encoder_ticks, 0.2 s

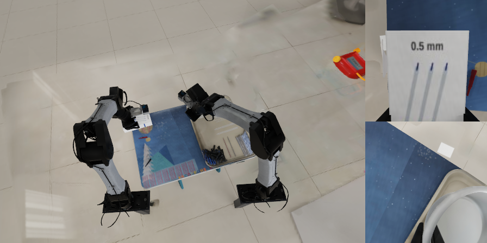R joints 37 113 89 -37 1 -8, 395 -15 107, 40 29 -87, 68 -73 8, 11. L joints 3 109 79 -52 18 77, 382 276 65, 15 -29 -94, -96 -25 -7, 61. Camera -127 40 933, 50 -1 -87, -6 -100 -2
2467,3331,3062,1631,2058,1960,11,2077,3286,2944,1460,2249,2924,61

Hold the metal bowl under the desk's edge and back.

2487,3283,3071,1592,2077,1978,1,2076,3310,2926,1447,2266,2926,45
